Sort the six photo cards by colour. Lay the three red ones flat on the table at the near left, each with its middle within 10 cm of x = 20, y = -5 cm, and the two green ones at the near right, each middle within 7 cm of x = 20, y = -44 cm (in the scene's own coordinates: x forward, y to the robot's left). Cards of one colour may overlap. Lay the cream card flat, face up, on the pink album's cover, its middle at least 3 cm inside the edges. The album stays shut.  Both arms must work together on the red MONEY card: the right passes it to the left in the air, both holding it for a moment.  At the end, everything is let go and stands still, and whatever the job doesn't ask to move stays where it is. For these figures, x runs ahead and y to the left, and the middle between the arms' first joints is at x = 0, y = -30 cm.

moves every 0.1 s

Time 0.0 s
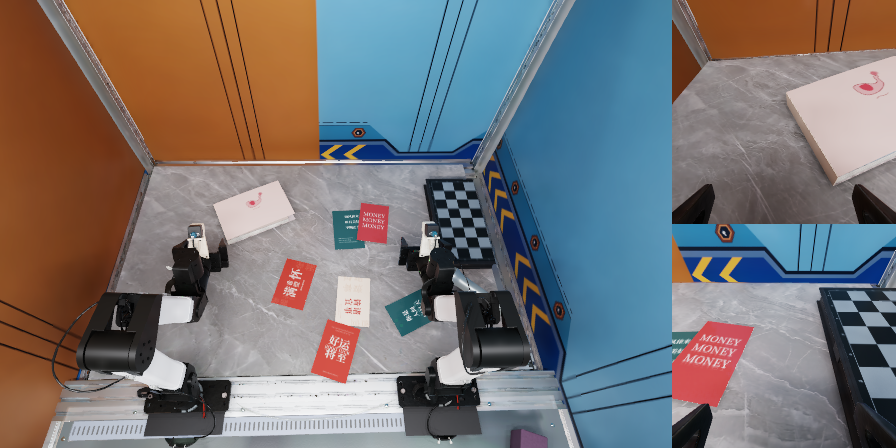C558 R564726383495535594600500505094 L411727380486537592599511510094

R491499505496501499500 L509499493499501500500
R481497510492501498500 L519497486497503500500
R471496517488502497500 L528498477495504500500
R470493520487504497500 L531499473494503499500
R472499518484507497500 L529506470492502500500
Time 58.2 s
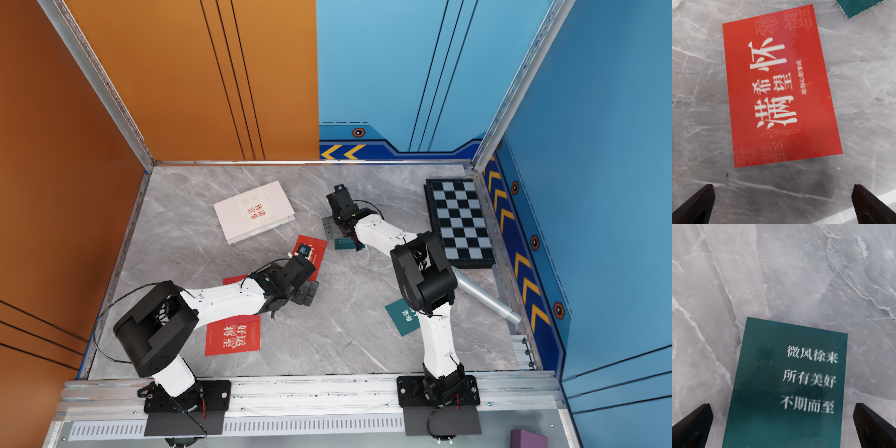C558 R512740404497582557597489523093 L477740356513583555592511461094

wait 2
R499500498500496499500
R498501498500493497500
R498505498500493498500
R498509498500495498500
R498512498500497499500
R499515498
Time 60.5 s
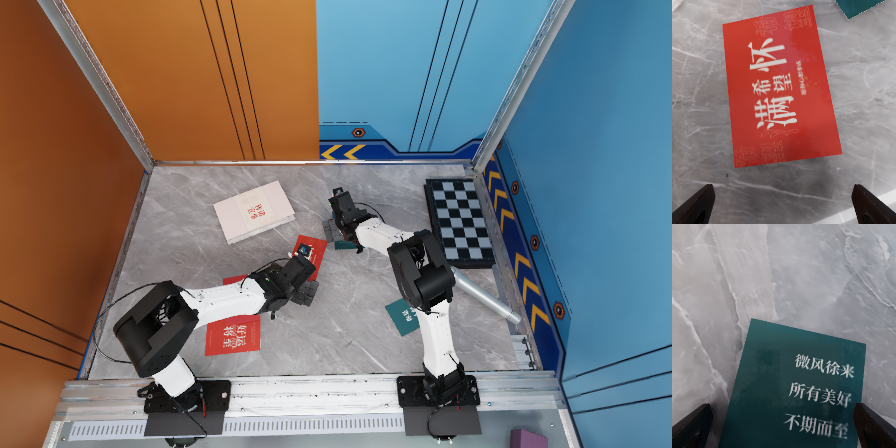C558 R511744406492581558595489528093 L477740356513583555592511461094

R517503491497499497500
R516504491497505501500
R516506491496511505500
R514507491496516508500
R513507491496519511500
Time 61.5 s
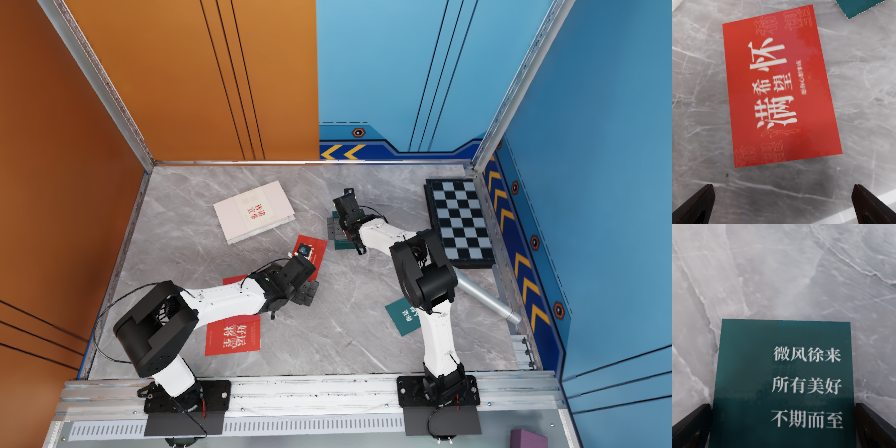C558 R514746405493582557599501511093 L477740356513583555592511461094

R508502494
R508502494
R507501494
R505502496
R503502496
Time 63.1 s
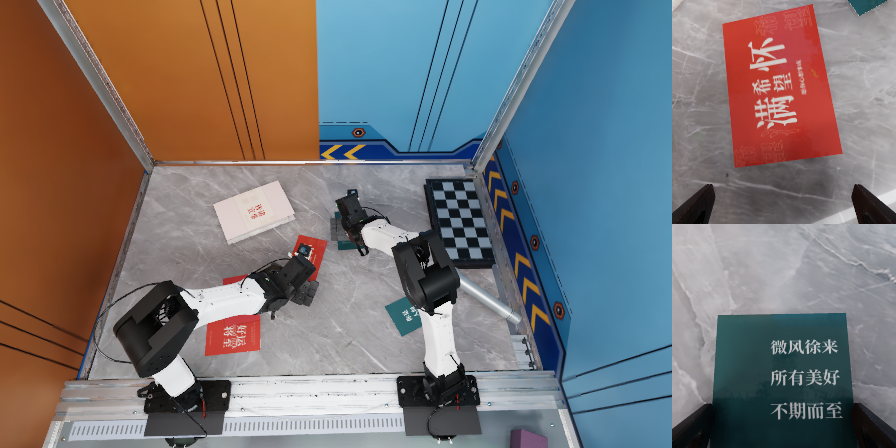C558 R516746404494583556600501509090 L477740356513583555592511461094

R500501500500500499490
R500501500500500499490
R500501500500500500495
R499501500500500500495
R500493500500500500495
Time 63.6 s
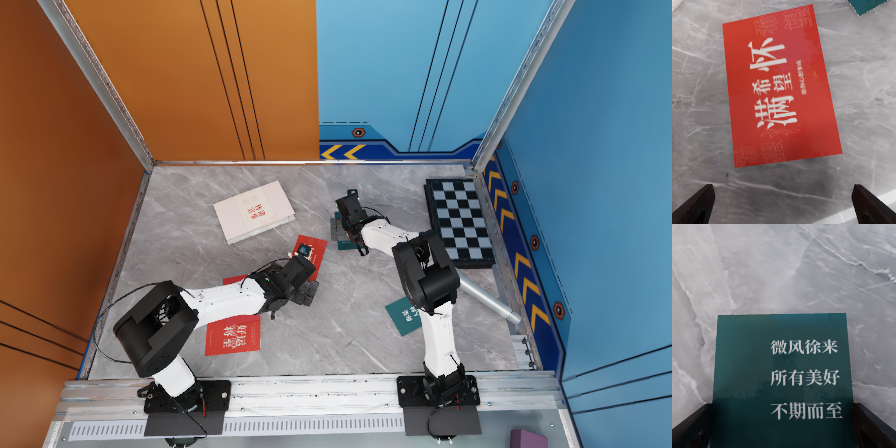C558 R516746404494583556600501509090 L477740356513583555592511461094

R499484500500500500505
R499475500
R499466501
R497467505
R495469509505500502500
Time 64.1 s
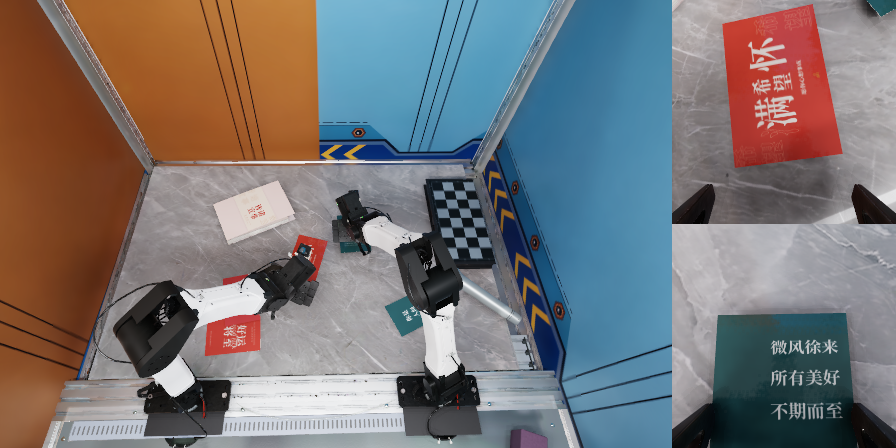C558 R518744400498587550600498509090 L477740356513583555592511461094

R493470514508500503500
R492470516509500504500
R491465512510500504500
R491460508510501504500
R492458496510503504500
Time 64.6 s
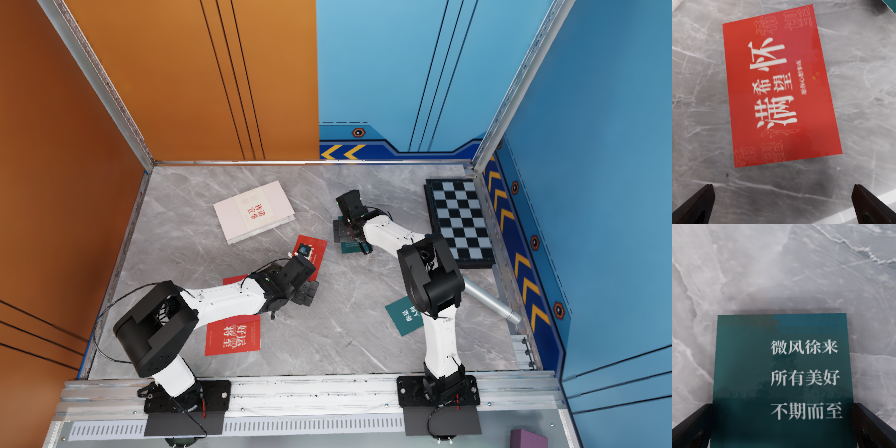C558 R519741398498587549600497508090 L477740356513583555592511461094

R493460486510505504500
R492468475509506504500
R492473473509506504500
R494477474509507504500
R495478475509508505500
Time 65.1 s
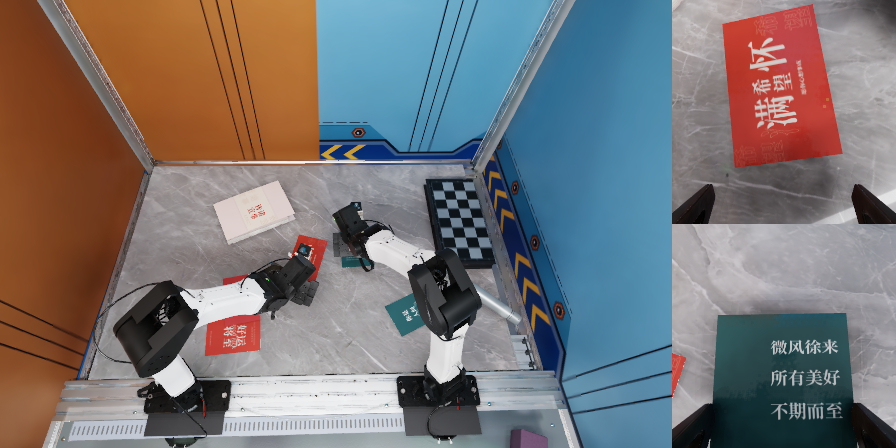C558 R520737383502587549600495505090 L477740356513583555592511461094

R494478476510509505500
R494479476510509505500
R493480476510509505500
R494481476509509505500
R495483475509509505500
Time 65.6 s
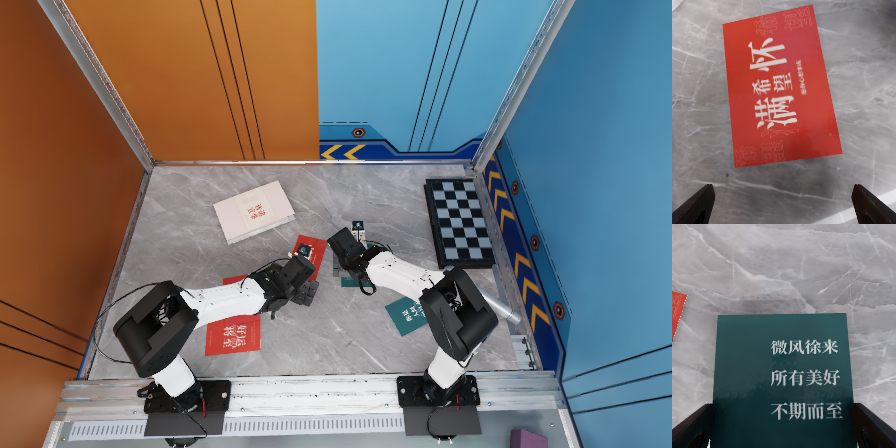C558 R520736367505586550600494499090 L477740356513583555592511461094

R495484474509509505500
R495487473509509505500
R495487486508508506500
R495486500508507506500
R494485510508506506500
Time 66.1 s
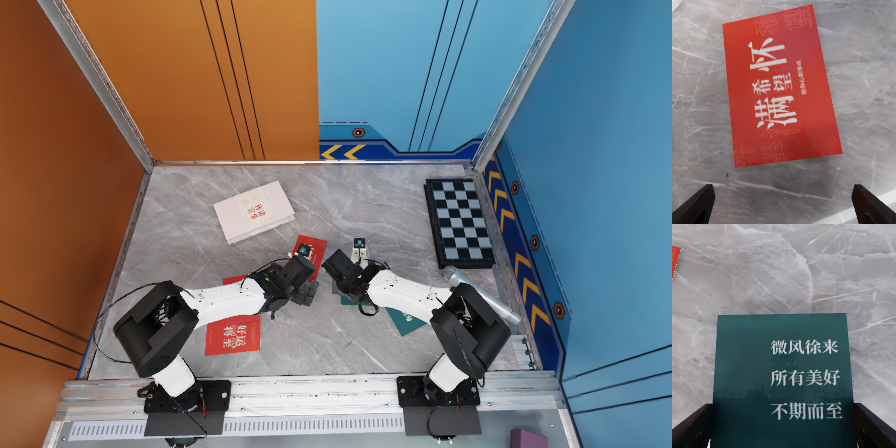C558 R520736355508586551600494494090 L477740356513583555592511461094

R493485512508504506500
R493486512508503505500
R492486512508503505500
R492486511507502505500
R492488510506502505500
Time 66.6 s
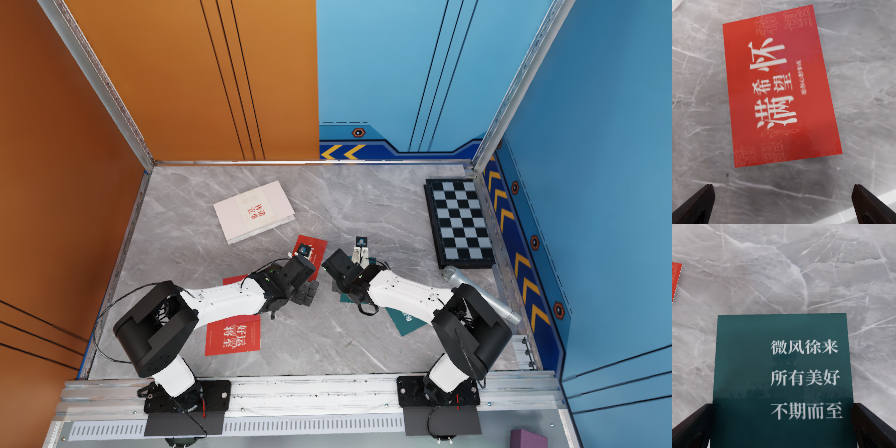C558 R520735357508584554600496491090 L477740356513583555592511461094

R493491508504501504500
R494494506503500503500
R496496504
R498498502
hold
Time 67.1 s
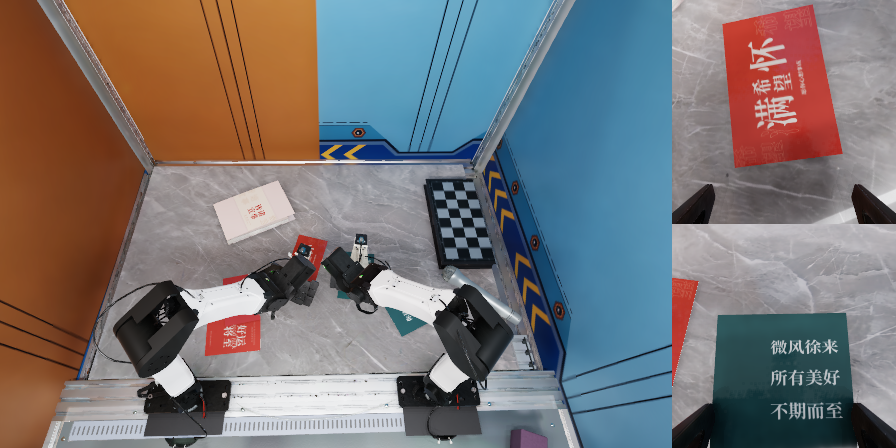C558 R519733358506582556599500490090 L477740356513583555592511461094

hold
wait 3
R506500495
R512500490499501499500
R516502477
R520508465498502497500
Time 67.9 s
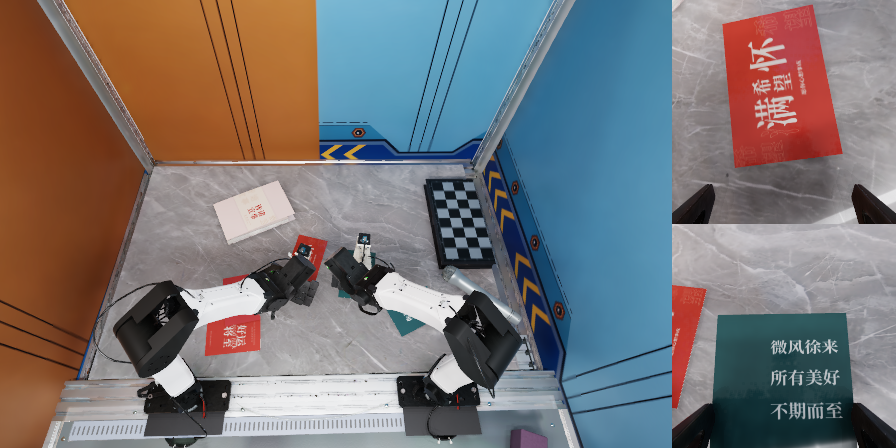C558 R520730357504581559599503490090 L477740356513583555592511461094

R513514458496504496500
R503516455496505496500
R496520459496506496500 L504495509
R498525462497508496500 L508490517
R498528474498509498500 L512488528
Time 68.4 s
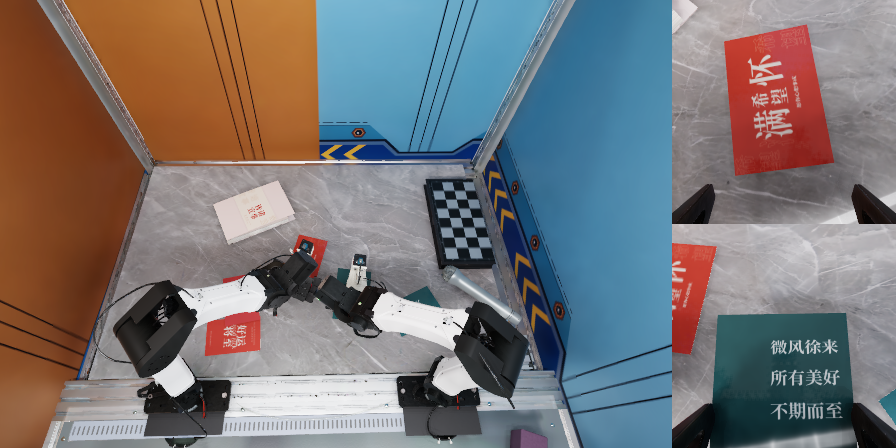C558 R515732343502581558599505489090 L480736359515581557592510461094

R497531483500508500500 L512494533
R500529491501507500500 L509504533496500503500
R499525496501506501500 L509509531495501504500
R501520498501504500500 L513512531496502501500
R504519498500503499500 L514515529498502500500
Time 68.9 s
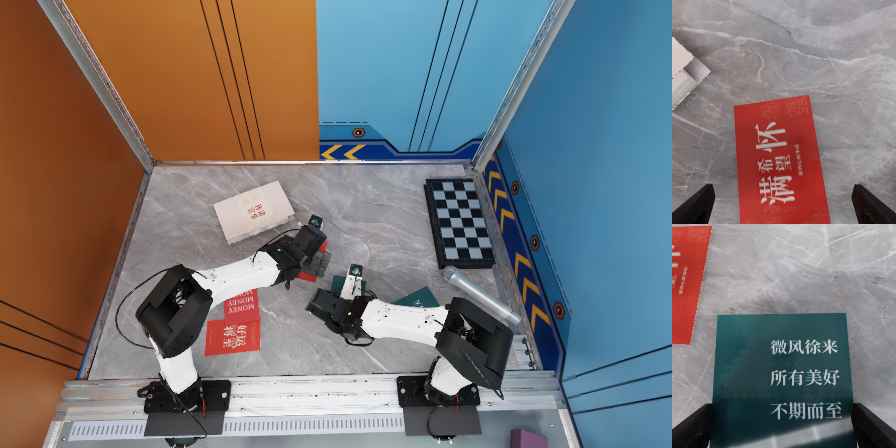C558 R512737340501581559598510484090 L486731375514580559592511463094

R506517496500502497500 L511517522498502499500
R509517495499502496500 L505524510497502501500
R510517495498501495500 L501526502496502501500
R512517494498501494500 L499527498495502501500
R512517494498501493500 L498526498495501501500
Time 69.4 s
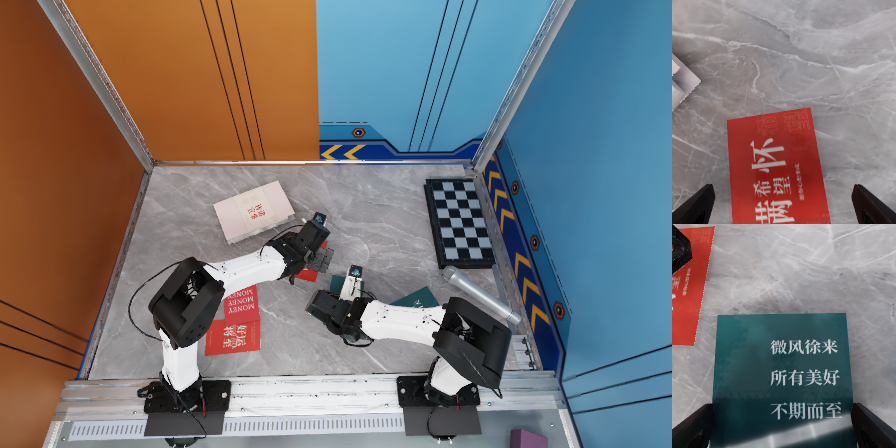C558 R511738340500580560598512483090 L487735378514580558592511462094

R515518493497501492500 L498524498496501501500
R518518491496501491500 L497522498496501501500
R520518490496501490500 L497520498496501501500
R522518489495501489500 L497520497496501501500
R524518488495501488500 L497520497496501501500
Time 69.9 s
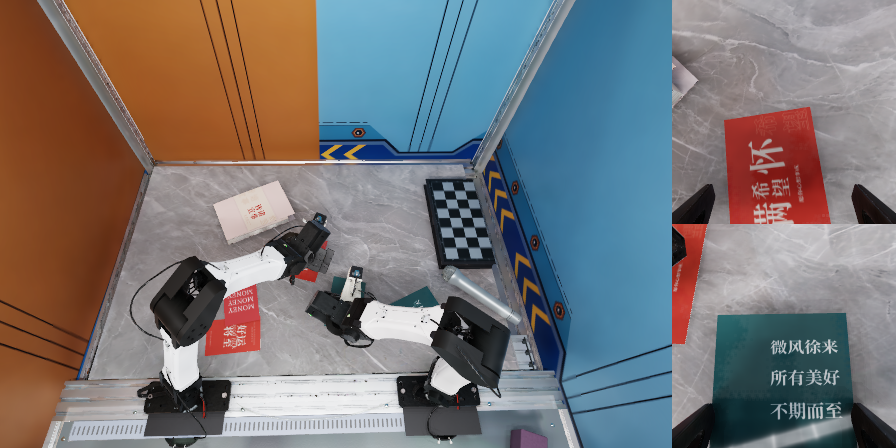C558 R512739340502581559598510483090 L487736378514581558592511462094

R525518488494501487500 L497520497496501501500
R523518489495501488500 L497518497496501501500
R520517490496501489500 L498511498
R518516491496501490514 L500503500
R517515492496501491500 L501499501
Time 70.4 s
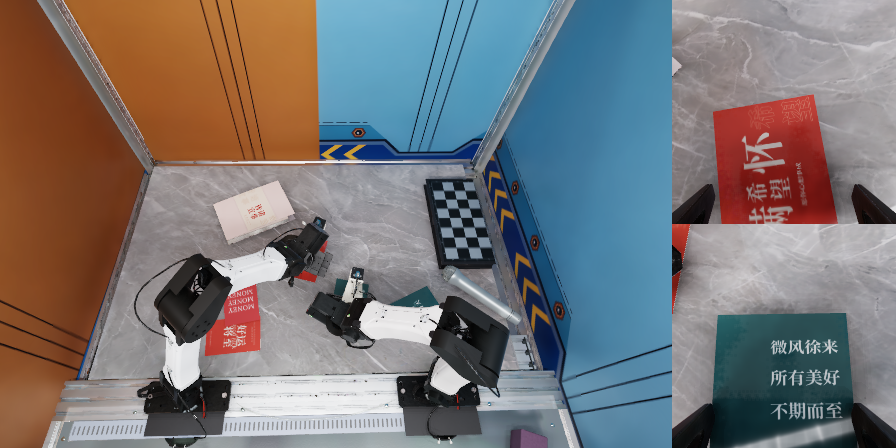C558 R514740339505582558598506483092 L486741377514583554591511461094

R516514492497500492500
R516514492497500492500
R514512493497500493500
R509507496498500495500
R504502498
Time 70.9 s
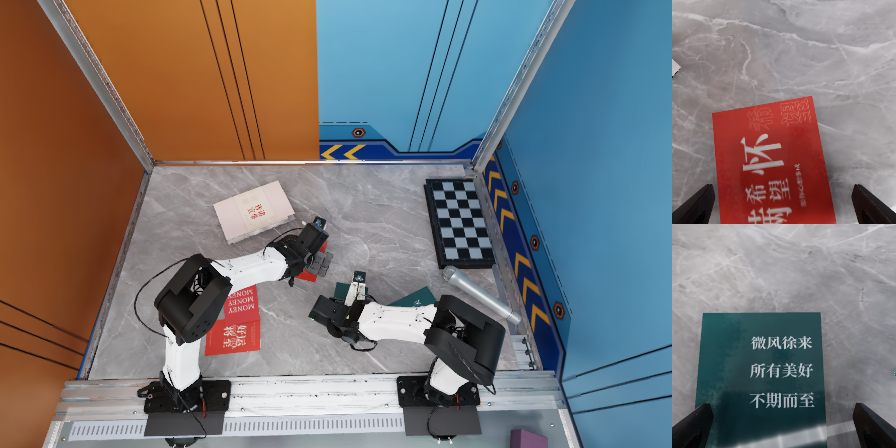C558 R518744337511583555598499482093 L486741377514583554591510460094

hold
hold
hold
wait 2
R499489500
R499478500
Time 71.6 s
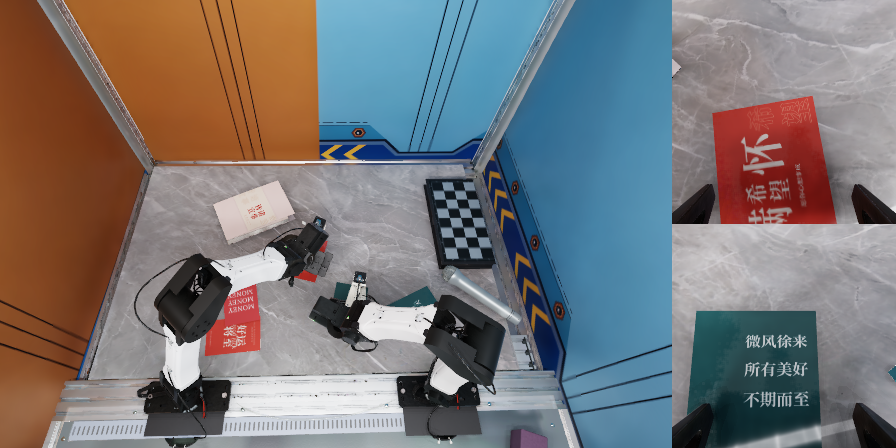C558 R519744337513583555598497482093 L486741377514583554591510460094

R506468501500506500500
R510460504500511502500
R522466504499516501500
R535476502498519499500
R544485501496521498500
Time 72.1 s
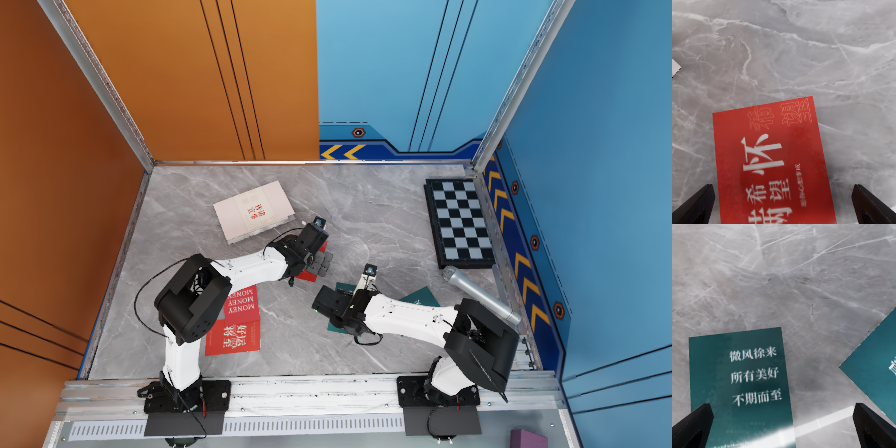C558 R525734337521583551595496469093 L486741377514583554591510460094

R545488501496521499500
R543489501497521500500
R542491500497521501500
R542495498496520501500
R542498497495520501500
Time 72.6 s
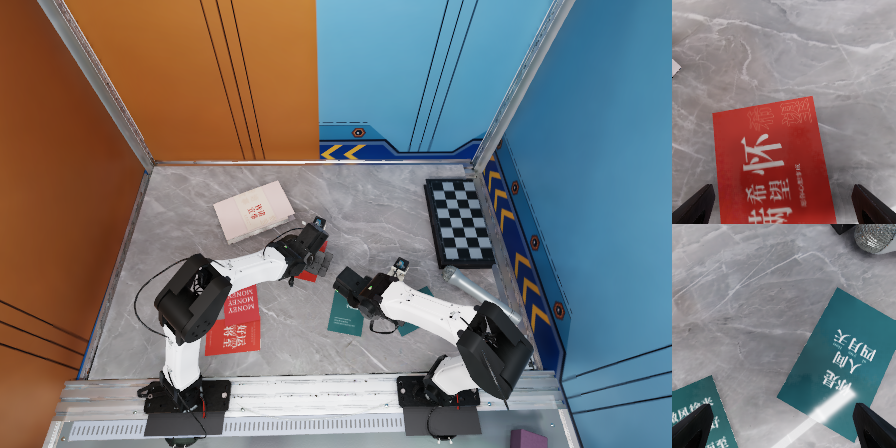C558 R543731340536584541582493443093 L486741377514583554591510460094

R540501497495519502500
R536503499496518503500
R523503498497513504500
R516506500498511505500
R512508502500510506500
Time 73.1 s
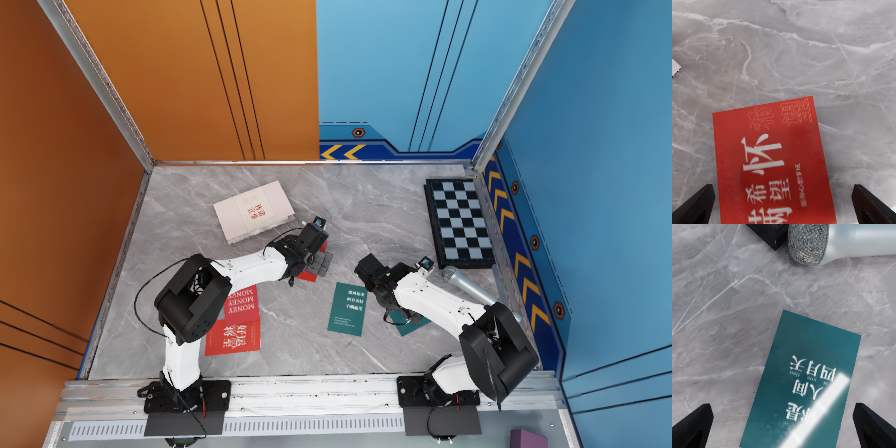C558 R556733341544584531569490428093 L486741377514583554591510460094

R511510504500510506500
R507509504501508506500
R502508502500505505500
R500510498498504504500
R500510496496503503500
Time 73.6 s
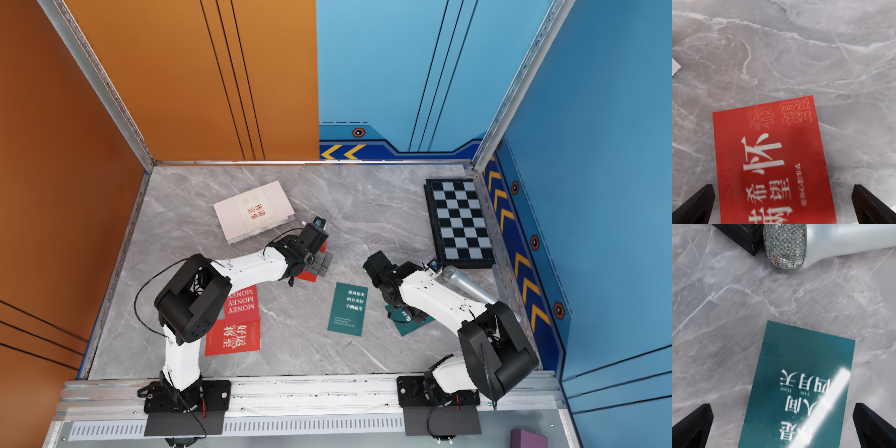C558 R559735342545585527563491423093 L486741377514583554591511460094

R500511495496503502500
R500511494496503502500
R501511493496503502500
R500508495497503502500
R499506497498502503500
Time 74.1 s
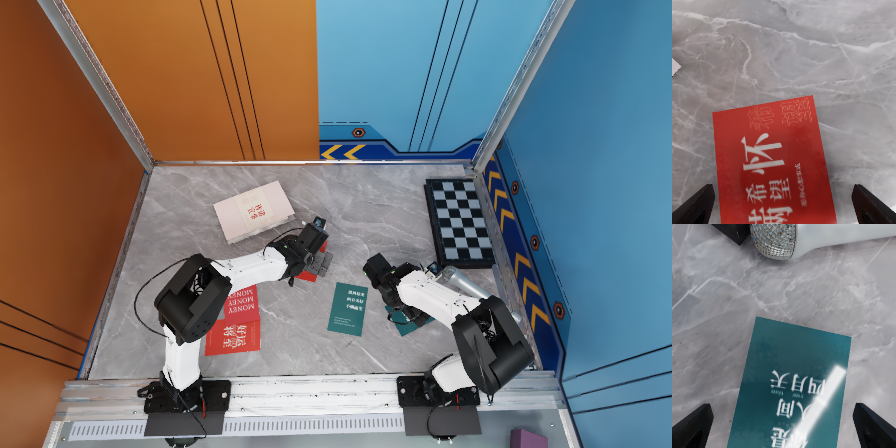C558 R560738340547585524561488422093 L486741377514583554591511460094

R498504498498502503500
R498503499498502503500
R498503499498502503500
R497503499498501503500
R497502499499501503500
R497501500
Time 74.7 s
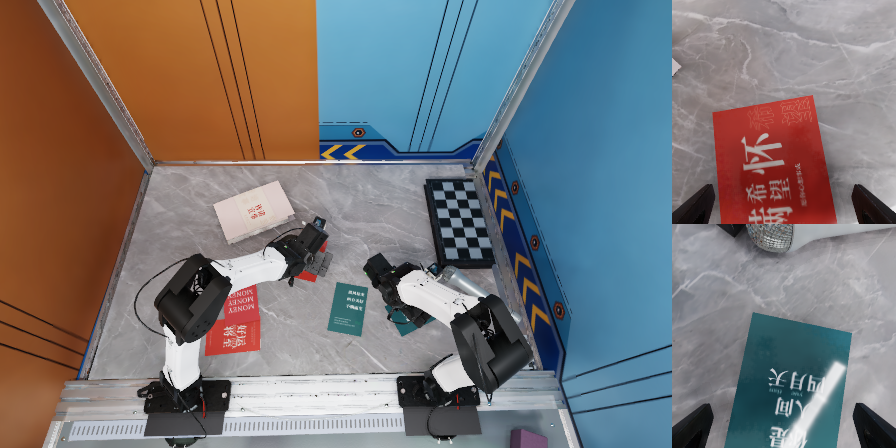C558 R560739339546586522561488421093 L486741377514583554591511460094

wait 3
R500499502
R500499502
R500499502
R499499501
R500499501
hold
R501505501502500500500 L499498500501503502500
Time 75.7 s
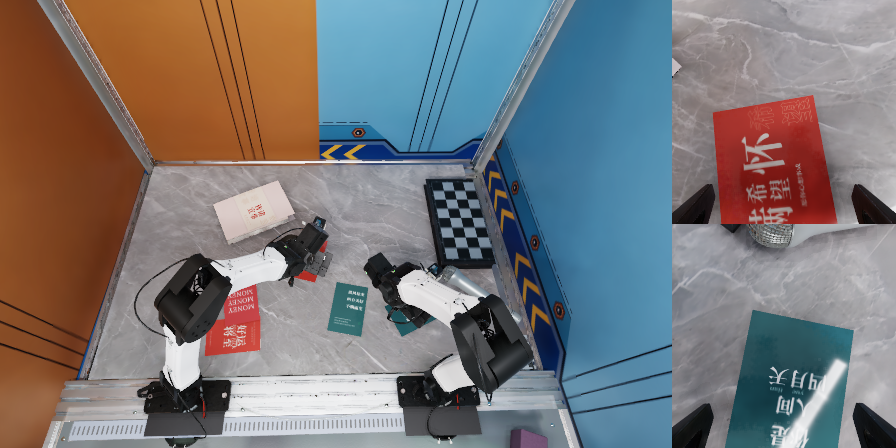C558 R560739340545587521560489421093 L486741377514583554591511460094

R501511500503501501500 L498497501501506504500
R502514499 L498501500501506504500
R503514496 L499505500501504503500
R503511497 L500508500501503501500
R503510498 L500512500
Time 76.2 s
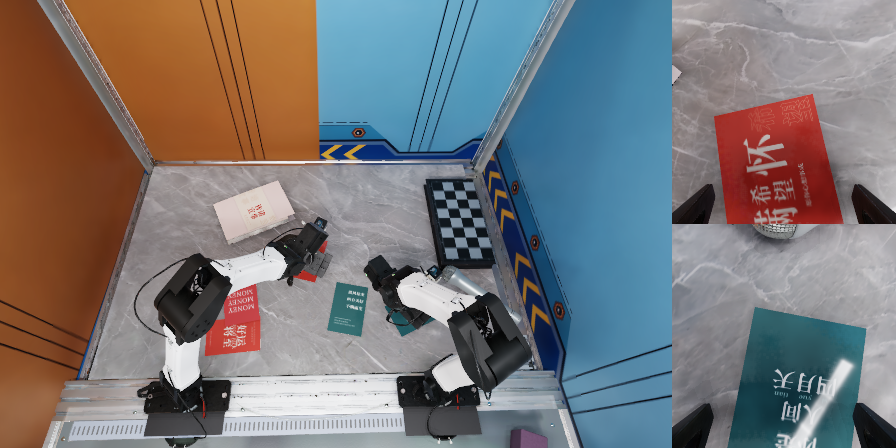C558 R559742340544587523560491420093 L486741378514583555589514456094

R503509497 L500515499
R504509496 L500517499
R504509495 L500518500
R504509495 L500518499
R505509492 L499516499
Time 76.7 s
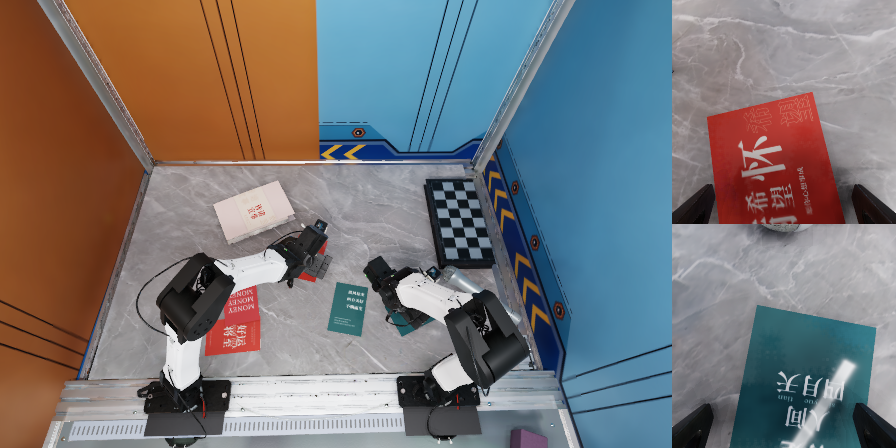C558 R559744341543587524560492420093 L486744378514582555589514456094

R506508490 L499512499
R507506488 L497511500
R507505487 L495510500
R508504485 L493511500
R509504483497500498500 L493510499
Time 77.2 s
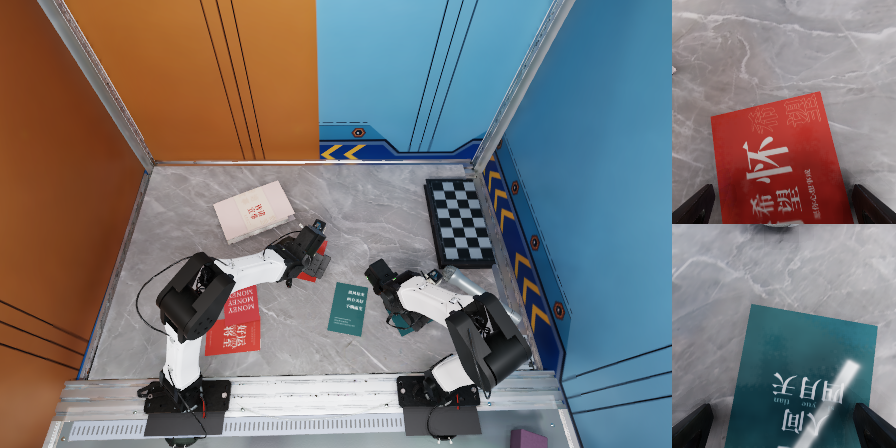C558 R560745340543587525559495420093 L485744379514582556589515456094

R510504482497499498500 L493508499
R510504481497499498500 L493506498
R509504483496499498500 L491506497
R507503486496499498500 L491505496
R506503488498503499500 L491504495
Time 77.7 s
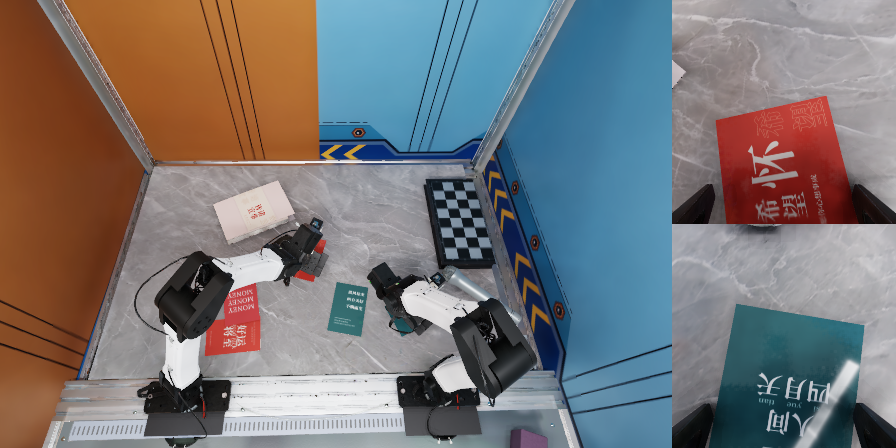C558 R561745338543587526559495419093 L483744380514581557589515457094

R505503487500507500500 L491504495497501501500
R506503487501510501500 L493505494496495497500
R505503488502511501500 L493507494495489493500
R505502489502510501500 L494507494494485489500
R504502490502509501500 L495508494494482487500
